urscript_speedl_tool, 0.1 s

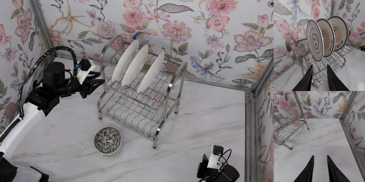R 285 1041 439, 10 46 88, 99 6 -14, 32. L -144 824 671, 82 25 50, 50 8 -86, 34. Camera 1204, 0 80 59, 100 0 0

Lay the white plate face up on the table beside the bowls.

speedl(in_tool([0.003, 0.000, -0.003, 0.00, 0.00, 0.00]), a=5) # right
rq_move(166) # right
speedl(in_tool([0.006, 0.003, -0.001, 0.00, 0.00, 0.00]), a=5) # left
rq_move(163) # left
